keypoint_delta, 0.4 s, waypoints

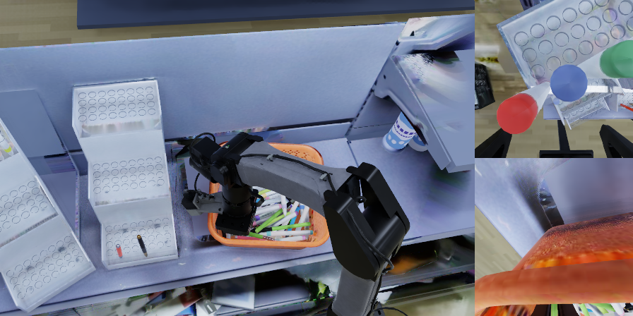R 79 826 329, 10 98 -14, 26 11 96, 8. L -414 591 266, -7 90 43, 98 -1 20, 92. Camera 893, 8 85 52, 100 -9 0

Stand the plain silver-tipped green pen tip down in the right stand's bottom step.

R502412447467507576459495562 L500500500
